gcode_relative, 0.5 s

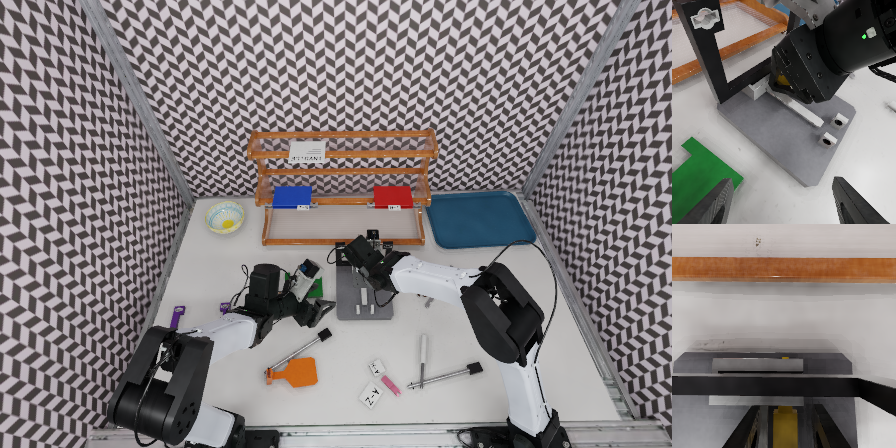R 405 -17 38, 56 0 -83, -2 -100 -1, 38. L 316 113 81, 46 -73 -50, -79 -60 16, 73. Camera -104 64 875, 64 1 -77, -1 -100 -2

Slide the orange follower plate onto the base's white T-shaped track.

T1 G91 G1 X-15.8 Y-2.3 Z22.9 A-0.3 B0.0 C0.3 S38.1
T2 G91 G1 X-26.1 Y9.7 Z-2.9 A16.0 B6.1 C-5.0 S72.2
